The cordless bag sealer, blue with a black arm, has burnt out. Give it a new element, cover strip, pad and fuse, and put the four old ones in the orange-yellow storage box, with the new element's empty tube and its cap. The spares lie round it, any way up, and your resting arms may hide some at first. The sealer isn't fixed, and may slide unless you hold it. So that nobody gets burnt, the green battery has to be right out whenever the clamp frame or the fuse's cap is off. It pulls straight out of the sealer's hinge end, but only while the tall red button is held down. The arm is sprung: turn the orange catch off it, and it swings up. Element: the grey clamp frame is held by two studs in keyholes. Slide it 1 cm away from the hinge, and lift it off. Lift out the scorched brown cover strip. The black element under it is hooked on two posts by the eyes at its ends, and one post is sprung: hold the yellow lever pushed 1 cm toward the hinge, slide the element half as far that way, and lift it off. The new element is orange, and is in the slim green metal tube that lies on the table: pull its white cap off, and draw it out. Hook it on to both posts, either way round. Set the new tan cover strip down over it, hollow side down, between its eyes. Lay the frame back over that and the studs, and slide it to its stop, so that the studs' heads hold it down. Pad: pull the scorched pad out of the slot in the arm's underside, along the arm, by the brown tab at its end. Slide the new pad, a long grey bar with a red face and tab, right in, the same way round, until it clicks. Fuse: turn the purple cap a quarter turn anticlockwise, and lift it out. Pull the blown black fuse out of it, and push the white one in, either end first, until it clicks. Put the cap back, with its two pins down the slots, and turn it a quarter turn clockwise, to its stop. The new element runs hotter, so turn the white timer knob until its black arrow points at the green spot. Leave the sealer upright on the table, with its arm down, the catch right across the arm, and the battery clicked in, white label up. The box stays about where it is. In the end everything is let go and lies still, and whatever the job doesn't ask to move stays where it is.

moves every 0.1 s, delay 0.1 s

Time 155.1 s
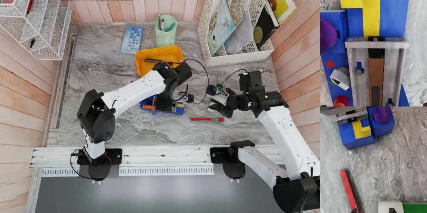C572 R555670310448582521538501592029 L507683315496600498490498401085

L505523497
L504525497
L503526497498500503500
L504526497498500503500
L503524496498500503495
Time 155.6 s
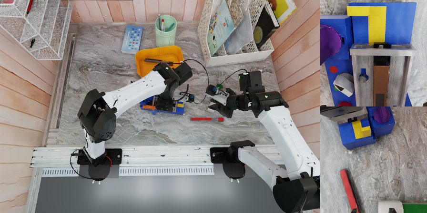C572 R555670310448582521538501592029 L508685316497600499490498401085

L502521496498500503495
L501519495498500503490
L501519495498500503492
L501519495498500503500
L501518495498500503500
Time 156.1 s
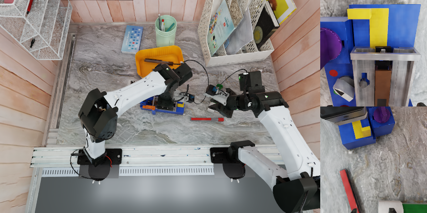C572 R555670310448582521538501592029 L508687315497600498489498401074

L501515495498500503500
L501509498
L500503500500499500495
L500500501500499500495
L499500500500499500490
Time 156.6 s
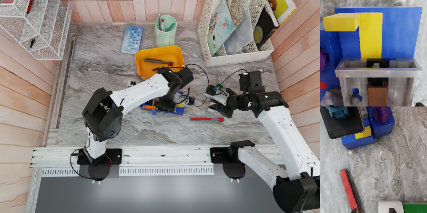C572 R555670310448582521538501592029 L508691314495600497489496401069

L499499501500500500490
L499499501500500500490
L499499500500500500490
L500499500500500500490
L500499500500500500490
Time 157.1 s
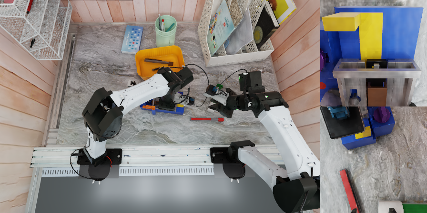C572 R555670310448582521538501592029 L508691314495600497490496401058

L500499500500500500495
L500499500500500500495
L500499500500500500495
L499499500500500500505
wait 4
L499500501
L499500502
hold
hold
hold
L500499501
L500498501
L500498501
L500496501
L500494501
L500492501
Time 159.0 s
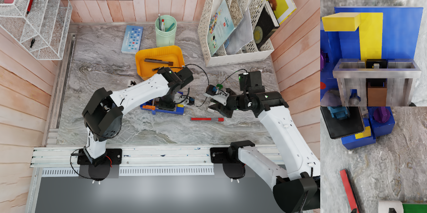C572 R555670310448582521538501592029 L508691314494600497490496401058

L500491501
L501492501
L500494502
L501494502
L501494501
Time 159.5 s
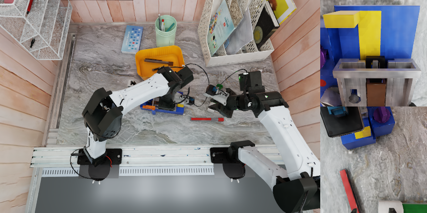C572 R555670310448582521538501592029 L508690314494600496490496401058

L501494502
L500496502
L500497501
hold
hold
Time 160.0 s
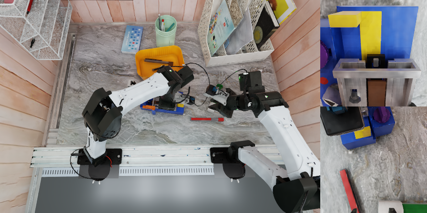C572 R555670310448582521538501592029 L508689314494600496489496401058

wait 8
L498496498500501500500
L496494496500501501500
L498486498
L501479500501500499500
L500481498500502500500
L496487494498503501500
L488485488492507502500
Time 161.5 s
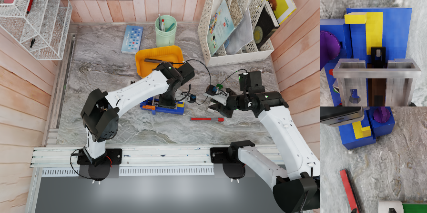C572 R555670310448582521538501592029 L508683315495600497488497401058

L484479485487510501500
L487463498488508496500
L491453509490506492500
L495452507493498490500
L497461498494491491500
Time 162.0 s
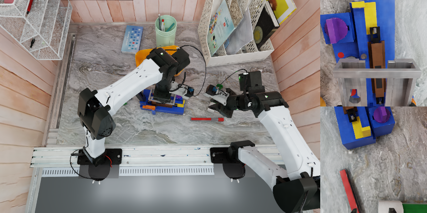C572 R555670310448582521538501592029 L506666319504600492483493402058

L494477473495483496500
L492480456499475498500
L490481439502469499500
L493484430505467500500
L498488432505471497500
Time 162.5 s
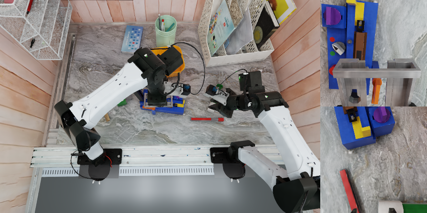C572 R555670310448582521538501592029 L501656301509599493505492400058

L501490436505474495500
L508496448506484492500
L514500457507494490500
L520526483506503496500
L525549505504508502500
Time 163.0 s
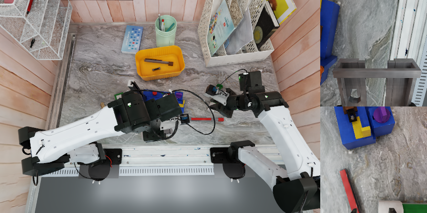C572 R555670310448582521538501592029 L501655276518598498512496401058

L528569522503512508500
L530580528503516510500
L528582530503517510500
L524581529503517509500
L518573525503514508500
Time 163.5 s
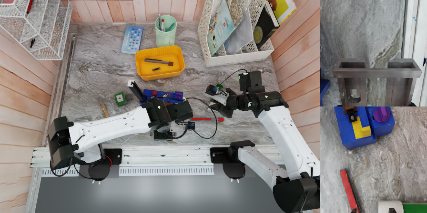C572 R555670310448582521538501592029 L507681283503600495498495400058

L511568521503511508500
L506551513503507505500
L502538508502505504500
L500524505502503502521
L499517504502501502521
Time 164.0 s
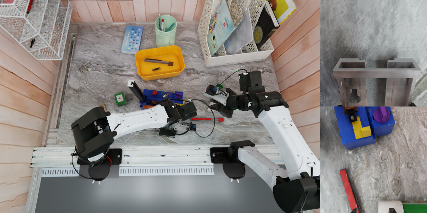C572 R555670310448582521538501592029 L511697287498600496489496401071

L497516503501501503514
L495515502501500504500
L495515502501500504500
L494515501501500504500
L488506498499501507500
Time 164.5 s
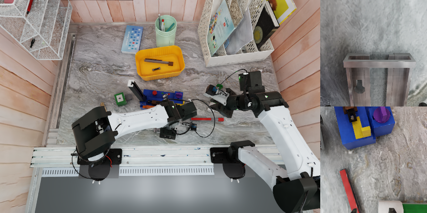C572 R555670310448582521538501592029 L510698288498600497489497401078

L482495494497501509500
L483473498497504507496
L486455503497506505500
L493438516499505499490
L496428524500505495490
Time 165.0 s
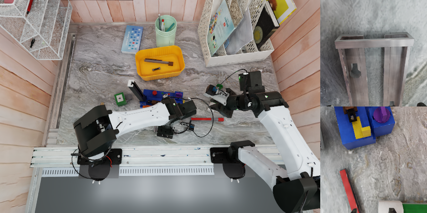C572 R555670310448582521538501592029 L507692290491599495486494401071

L494428533502502493490
L491432537503500491490
L489454539504498491490
L489472540504498490490
L490504530499499495490
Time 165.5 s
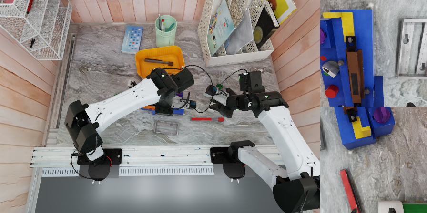C572 R555670310448582521538501592029 L505672309501600502490502401052

L493526522495500497490
L499533511494502498490
L502534505493503499490
L506518502495503498493
L508505501498503496500
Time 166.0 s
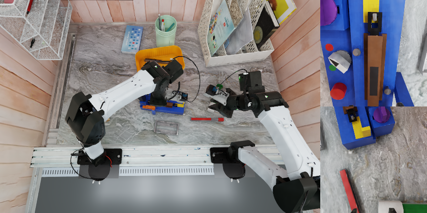C572 R555670310448582521538501592029 L501682315500600497491497400035

L507500498498502496500
L506499497498501497500
L505499497498501497500
L504499497498500497500
L504499497
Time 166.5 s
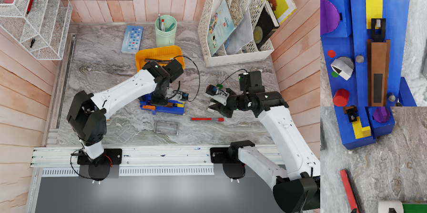C572 R555670310448582521538501592029 L502682316502600497489497401035

L503499498
L501499498
hold
hold
hold
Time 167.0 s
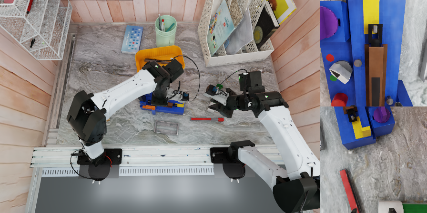C572 R555670310448582521538501592029 L503682315504600495489496401035

L500510501
L501520501
L500522501
L501519502
L503515503
L501513502
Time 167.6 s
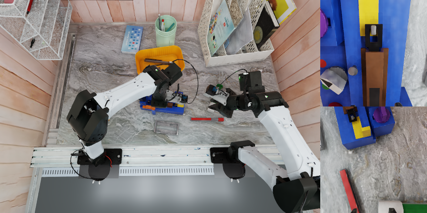C572 R555670310448582521538501592029 L503688315504600496489497401035

L500510500
L499508499
L499507499
L498507498498500503500
L498506498498500503500
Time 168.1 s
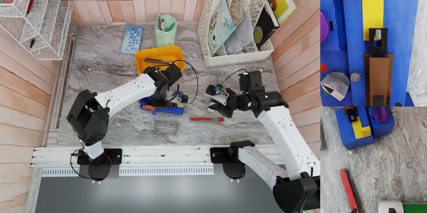C572 R555670310448582521538501592029 L503690316505600497489497401035

L498505498498500502495
L498502498499500502495
L499500498499500501492
L500498499500500500492
L501498500500500500492
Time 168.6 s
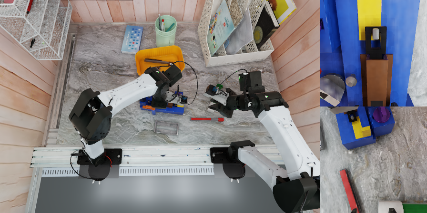C572 R555670310448582521538501592029 L503691315503600495489495401024

L501498501501500500492
L501498501501500500492
L502498502501500499492
L501498502501500499493
L502498502501500499494
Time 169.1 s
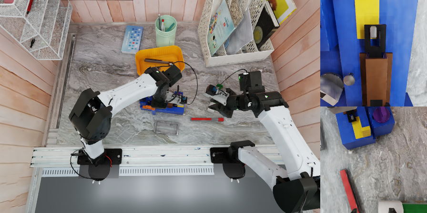C572 R555670310448582521538501592029 L502691315503600495489495401014

L502498502501500499495
L502498502501500499495
L499494500500500500506
L497489498499500501500
L495482496498500502500
L493477493497500503500
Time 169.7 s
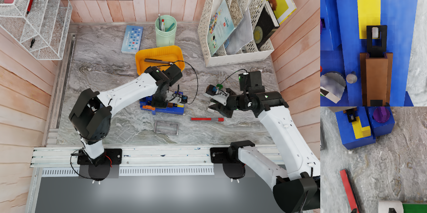C572 R555670310448582521538501592029 L503689315502600495489495401014

L492468505500495503500
L492461518502491502500
L494456538506486499500
L493459553508482499500
L492470564510481497500
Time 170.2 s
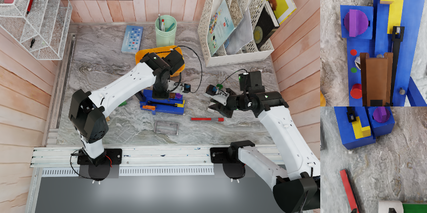C572 R555670310448582521538501592029 L505672326508600502500502400015

L494477570512480494500
L489487571512480492500
L487493573513479489500
L485505573512478491500
L486513574511478493500
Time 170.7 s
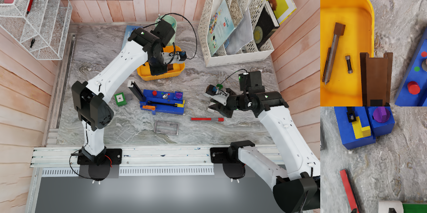C572 R555670310448582521538501592029 L501666352516597518527513405015

L494522574512480495500
L499528572512482496500
L501535553510487498500
L500538538508490498500
L497540520505494500500
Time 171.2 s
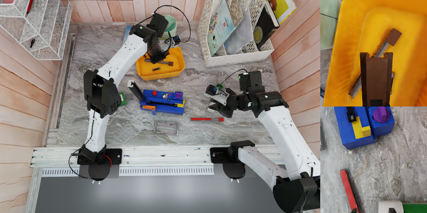C572 R555670310448582521539501592029 L500679373515595528545519413015

L495544510503496501500
L494540507502497501500
L494533507502497501500
L497517510503497500515
L497509511504497500515
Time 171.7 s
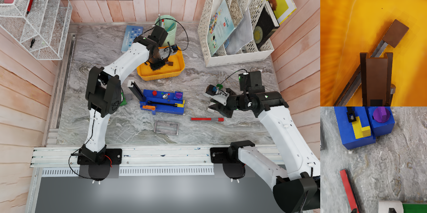C572 R555670310448582521539501592029 L500692372514596526546517413019

L496506510503498500510
L495506508503498501500
L495507507502498501500
L494507507502498502500
L491504499498498503500
